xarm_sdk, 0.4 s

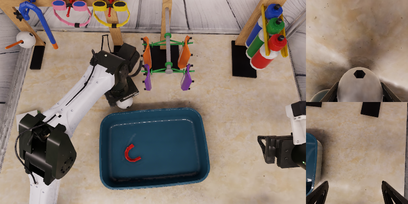R 252 -329 218, 52 6 -85, 10 -100 -1, 87. L 419 111 48, 0 0 -100, 51 -86 0, 62. Camera 154 -4 754, 34 1 -94, 2 -100 0
right.set_servo_cartesian([251.9, -329.2, 217.9, -179.4, -31.3, 5.2])
right.set_gripper_position(795)
left.set_servo_cartesian([418.9, 111.0, 47.7, 180.0, -0.2, 30.4])
left.set_gripper_position(566)

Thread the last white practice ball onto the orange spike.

right.set_servo_cartesian([251.7, -329.2, 217.9, -179.3, -31.3, 5.2])
right.set_gripper_position(801)
left.set_servo_cartesian([417.4, 110.3, 83.1, 180.4, 0.1, 30.4])
left.set_gripper_position(438)
